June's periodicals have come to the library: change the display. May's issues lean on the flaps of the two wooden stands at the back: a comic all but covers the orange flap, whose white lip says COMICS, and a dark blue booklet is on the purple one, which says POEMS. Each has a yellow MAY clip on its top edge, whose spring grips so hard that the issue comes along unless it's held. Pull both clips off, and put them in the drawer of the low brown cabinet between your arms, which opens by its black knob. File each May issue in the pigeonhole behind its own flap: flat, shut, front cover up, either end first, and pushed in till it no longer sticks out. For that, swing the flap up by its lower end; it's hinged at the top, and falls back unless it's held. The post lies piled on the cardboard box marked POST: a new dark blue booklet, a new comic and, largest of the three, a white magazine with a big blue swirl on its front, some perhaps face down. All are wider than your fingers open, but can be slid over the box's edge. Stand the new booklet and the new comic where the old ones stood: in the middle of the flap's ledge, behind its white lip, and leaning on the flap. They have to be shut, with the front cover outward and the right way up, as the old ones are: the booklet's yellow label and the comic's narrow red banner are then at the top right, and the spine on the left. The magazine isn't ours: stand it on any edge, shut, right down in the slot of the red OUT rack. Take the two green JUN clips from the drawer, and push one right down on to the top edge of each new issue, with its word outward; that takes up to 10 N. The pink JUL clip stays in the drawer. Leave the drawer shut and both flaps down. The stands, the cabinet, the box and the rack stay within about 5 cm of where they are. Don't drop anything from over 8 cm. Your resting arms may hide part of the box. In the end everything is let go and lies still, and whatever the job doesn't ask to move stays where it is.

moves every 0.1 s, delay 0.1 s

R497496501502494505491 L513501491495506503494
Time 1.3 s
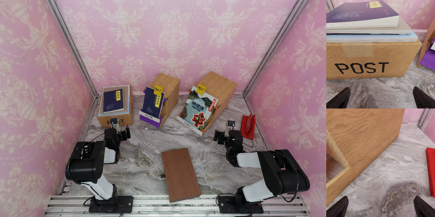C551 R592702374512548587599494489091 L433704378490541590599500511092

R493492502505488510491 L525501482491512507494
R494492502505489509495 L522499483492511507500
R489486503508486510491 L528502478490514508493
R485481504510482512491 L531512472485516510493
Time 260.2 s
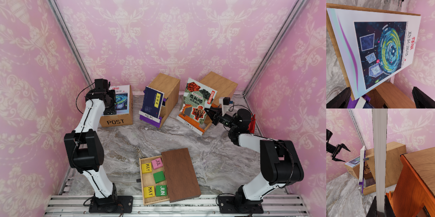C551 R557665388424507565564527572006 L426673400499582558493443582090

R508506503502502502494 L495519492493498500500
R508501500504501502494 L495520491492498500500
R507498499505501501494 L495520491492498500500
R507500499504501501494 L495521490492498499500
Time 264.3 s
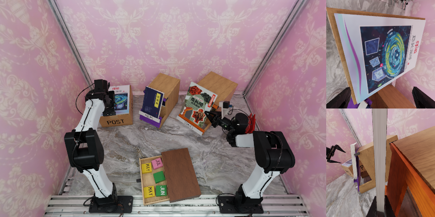C551 R560673390426506567565533569006 L424676399498584555492445583090

R502513496503500499494 L501508496497500500500
R502516497 L501508496497500500500
R501514498503500499494 L501509496497500500500
R501508498504500499494 L501509496497500500500
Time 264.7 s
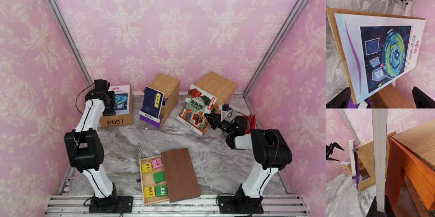C551 R560680389426507567565534568006 L424676399498584555492445583090

R502506499503499500494 L501508496497500500500
R502504500503499501494 L501508496497500500500
R503506500501500502494 L501509496497500500500
R502503500 L501508496497500500500
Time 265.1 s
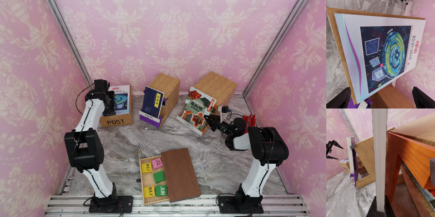C551 R561682389426506567565533569006 L424676399498584555492445583090

R502504500500499502494 L501508496497500500500
R503506501498499502494 L501509496497500500500
R503508501497499503494 L501508496497500500500
R502509502497499503494 L501508496497500500500
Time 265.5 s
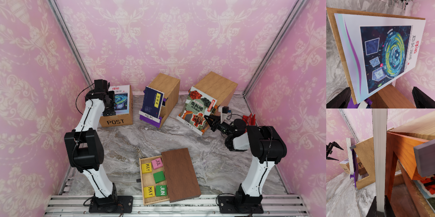C551 R561683389426504567564535568006 L424676399498584555492445583090

R502509501497499502494 L501508496497500500500
R501509501497499501494 L501509496497500500500
R500509500497499500494 L501508496497500500500
R500509501497499500494 L501508496497500500500
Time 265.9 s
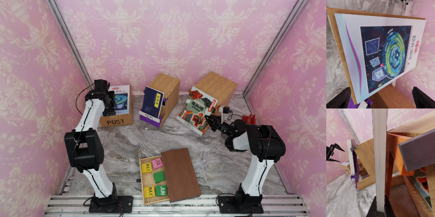C551 R562683390426502567563536569006 L424676399498584554491446584090

R500508501497499500494 L501507497
R500508501497500499494 L501507497
R500508501497500499494 L501507497
R500509501497500499494 L501507497
R499508500497499499494 L500507497
R499508500497499499494 L500506497
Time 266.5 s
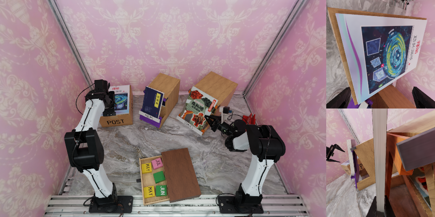C551 R562683390426502567563537569006 L424677399498584554491446584090

R499508500497499499494 L500505497
R499509500497499499494 L501505497
R499508500497499499494 L501505497
R500508501497499499494 L501505497
R500508501 L501505497
R500508501 L501505497
R500508501 L500504498
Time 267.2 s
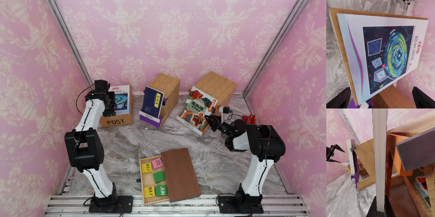C551 R562683390426502567563537569006 L424677399498585553491447584090

R500508500 L500502499
R500508500
R500508500
R500508500
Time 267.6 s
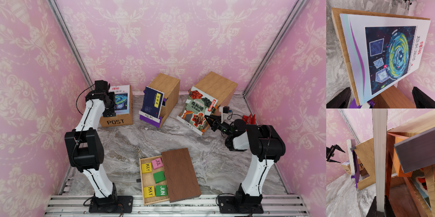C551 R562683390425503566562537569006 L424678398498585552491448585090

R500508500
R500508500
R500508500
R500507500
R500507499
R500507499
R500507499
R500503499498501500514 L500510500
R500499499 L500521500
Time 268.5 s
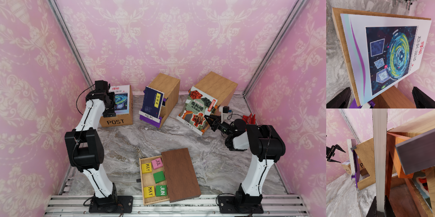C551 R562683390425503566562537569008 L424678398498585552491448585090

R500499499498501500524 L500529501
R500496499499501500514 L499528504
R511491490501501501507 L499525508504499501500
R521488481 L499524510505499501500
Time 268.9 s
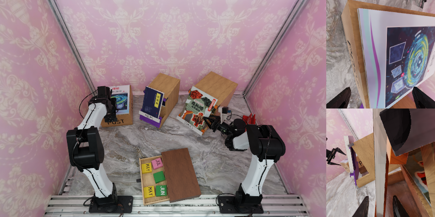C551 R562686390425507566563539568032 L425690396498588548491452587090

R530485473 L498513510505500501500
R531478470505499501500 L498503510506500501500
R517474477507497501500 L498498510506500501500
R504476485507496500500 L500501508505500501500
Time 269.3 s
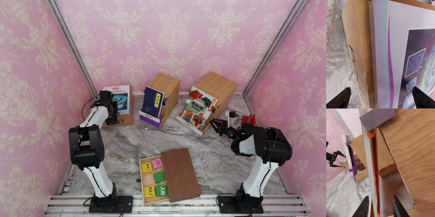C551 R574687383428508569565541563032 L424695397498587549491451586090

R497480491506496500500 L499506506504500500500
R496483493505497501500 L499509505503500500500
R496484494505498501500 L499507504
R496484495505498501500 L501507502
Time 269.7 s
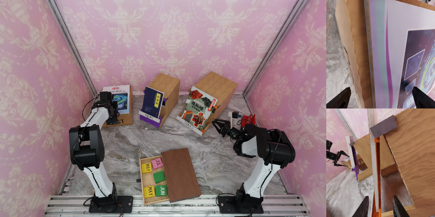C551 R574686382426507567564540566032 L424696398497585552491448585090

R497485495504499501500 L502515493495500499500
R498485495504499501500 L503523485490500499500
R498485495504499501500 L503532477486500498500
R497486495504499501500 L503540469482500497500
R497486495504499501500 L505541457480500497500
R497486495504499501500 L507541447479500497500
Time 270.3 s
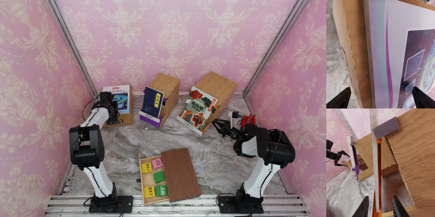C551 R574686382426507567564540566032 L424696398497585553491447584090

R498486496503499501500 L508541447479500497500
R498486496503499501500 L508540440477500497500
R498486496503499501500 L508540436477500497500
R497486496503499501500 L507540439476500497500
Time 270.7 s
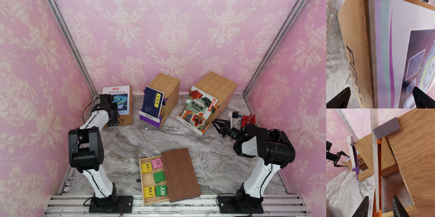C551 R573685382426507567564539566032 L424697395497584555491445583091

R497486496503499501500 L507539445476500497500
R498487496503499501500 L507539446476501497500
R498489496 L507539442476501497500
R498490496 L507539438476500497500
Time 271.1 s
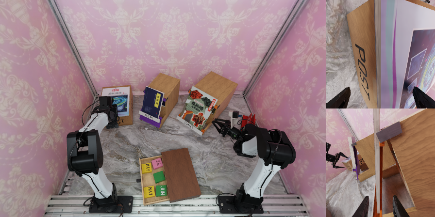C551 R573684382426506567564539567032 L425697392497584555491445583091

R498490496 L508539442476501497500
R499490496 L508539444476501497500
R498490497 L507539445476501497500
R498490497 L507538444476501497500
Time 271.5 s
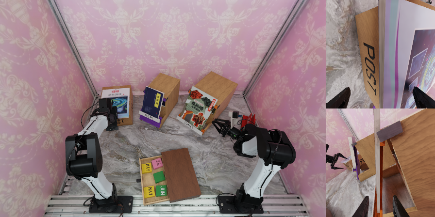C551 R573685382426506567564539567032 L425697389497584555491445583091

R498489497 L508539443476501497500
R499490497 L508538443476501497500
R499490497 L508538445476501497500
R499489497 L507538448476501497500
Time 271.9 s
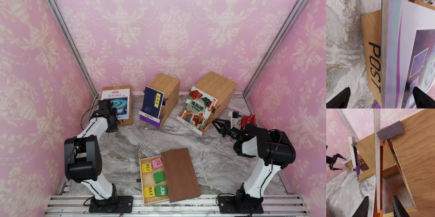C551 R573685382426506567564539567032 L425697386497584554491446583091

R498489497 L507538451477501497500
R498490497 L506538452477501497500
R498490497 L507538452477501497500
R499490497 L507538452477501497500
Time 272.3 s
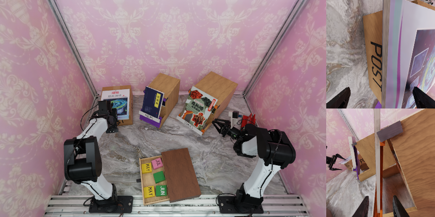C551 R573685382426506567564539567032 L425697385497584554491446583091

R499489497 L507538452477501497500
R498490497 L506538452476501497500
R498490497 L507538453476501497500
R498489497 L507538453476501497500
R499490497 L507538453476501497500
R499490497 L506538453476501497500
R499490497 L506538453476501497500
R498490497 L506538453476501497500
R498490497 L507538453476501497500
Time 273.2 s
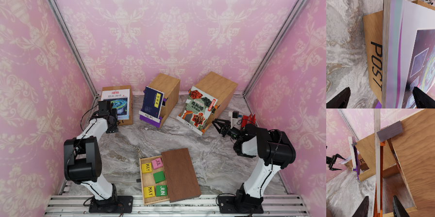C551 R573684382426506567563539567032 L425697385497584555491445583091

R499490497 L507538453476501497500
R499491498 L507538453476501497500
R499491498 L506538453476501497500
R499492498 L506538453476501497500
R499492498 L506538453476501497500
R499492498 L507538453476501497500
R499492498 L507538453476501497500
R499492498 L507538453476501497500
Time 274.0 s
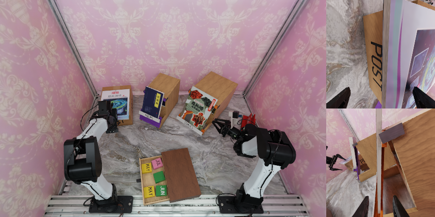C551 R573684381426506567563538567032 L425697385497584555491445583091

R499493498 L506538453476501497500
R499495498 L506538453476501497500
R500498499 L506538453476501497500
R500498499 L507538453476501497500
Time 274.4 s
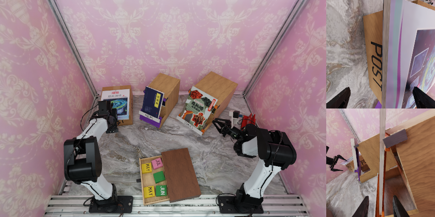C551 R573683381426505567563538568032 L425697385497584554491446583091

R500498499 L507538453476501497500
R499498499 L507538453476501497500
R499498499 L505521464482501498500
R500498500 L504503476487501498500
R500498500 L502486487492501499500
R500498500 L501469501499502500500
R500498500 L501472504
R500498500 L501476507504502500500
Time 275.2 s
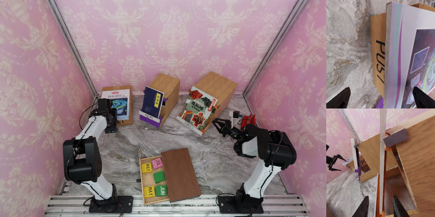C551 R573683381426505567563538568032 L426693384498587550490450586091

R500498500 L501485502510502501500
R499498500 L502488501518502502500
R500498500 L502486502526502503500
L501478508532502504500
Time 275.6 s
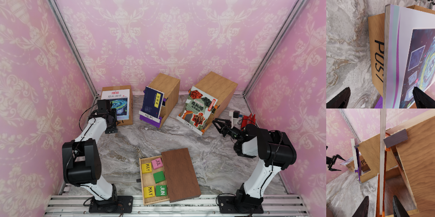C551 R573682381426504567563538568032 L426696380497584554491446584091

L500470517537502504500
L500466520539502504500
L500466522540502504489
L500465523541502504489
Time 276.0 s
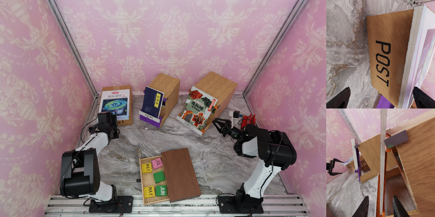C551 R573682381426504567563538568032 L426698380495568573493427568086

L500464522542502504491
L500466521541502504500
L500465519533502503500
L500463516525502502500
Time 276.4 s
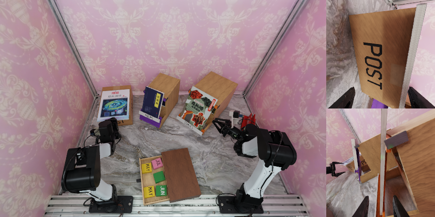C551 R573682381426504567563538568032 L426699382493546589496411546078

L501463512518502502500
L501469509514502501500
L501477506510502501500
L502481505508502500500
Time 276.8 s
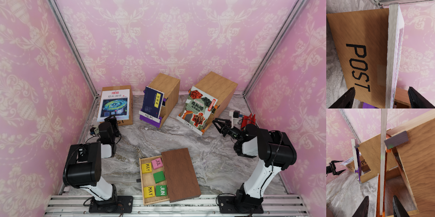C551 R573682381426504567563538568032 L426694385492537593497407537078

L502483504507502500500
L502483504507502500500
L502484504507502500500
L502484504507502500500
L502484504507502500500
L502484503506502500500
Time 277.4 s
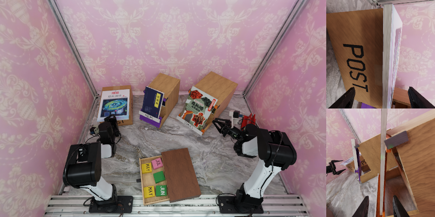C551 R573682381426504567563538568032 L426693385492536593497407536078

L502485503506502500500
L502485503506502500500
L502485503506502500500
L502485503506502500500
L502485503506502500500
L501486503506502500500
L501488502505501500500
L500490502504501500500
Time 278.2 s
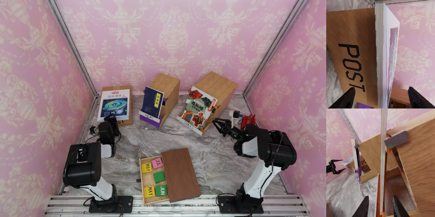C551 R573682381426504567563538568032 L425691385493533594497406533078

L501493501
L501494501
L501495500
L501495500
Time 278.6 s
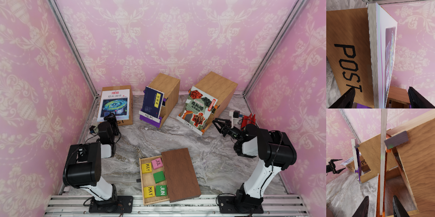C551 R573682381426504567563538568032 L426691386493532594497405532078

L501496500
L500497503507500501476
L500498507512500502476
L500502510516500502479
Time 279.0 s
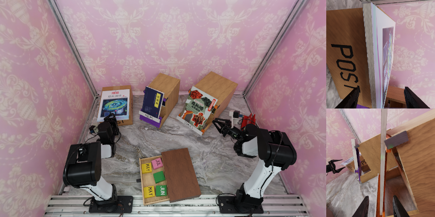C551 R573682381426504567563538568032 L425691386493528596498404528055

L500500511519500502491
L500490508518500502495
L501480505515500502500
L501481502510500501500
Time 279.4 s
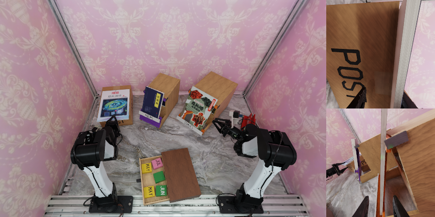C551 R573682381426504567563538568032 L425694389493517598499401517046

L501487501506500501500
L501493500503500500460
L501497500502500500460
L501498500501500500475
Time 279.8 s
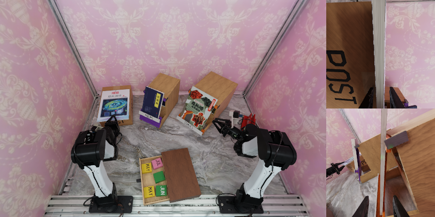C551 R573682381426504567563538568032 L425690389493510599500401510008

L501504500498500500492
L501504500498500500493
L501504500498500500493
L501504500
L501504500
L501489499501500501493
L501475499504500501493
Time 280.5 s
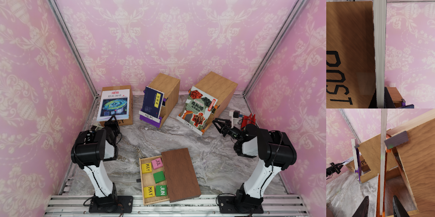C551 R573682381426504567563538568032 L425690389493510599500401510008

L500461499507500501493
L500451499510500502493
L500456500511500502493
L500460501512500502493
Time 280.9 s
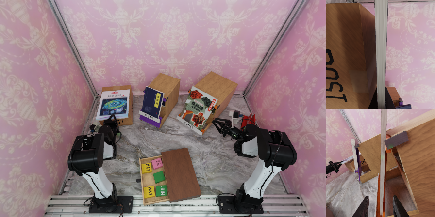C551 R573682381426504567563538568032 L425686388493513599499401513008

L500464502513500502493
L500465503513500502493
L500462503514500502493
L500462503514500502493
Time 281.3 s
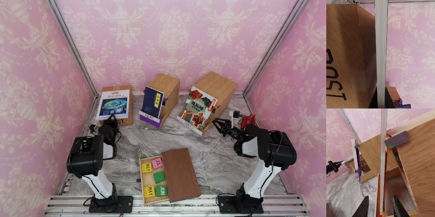C551 R573682381426504567563538568032 L425686388493514599499401514008

L500462503514500502493
L500462503514500502493
L500462503514500502493
L500463503514500502493
L499464503513500502493
L499469503512500502493
L500474502510500502493
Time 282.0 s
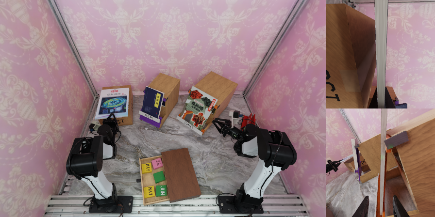C551 R573682381426504567563538568032 L425682388493510599500400510008

L500477502509500501493
L500478502509500501493
L500478502509500501493
L500478502509500501493
L500478502509500501493
L499478502509500501493
L499479502508500501493
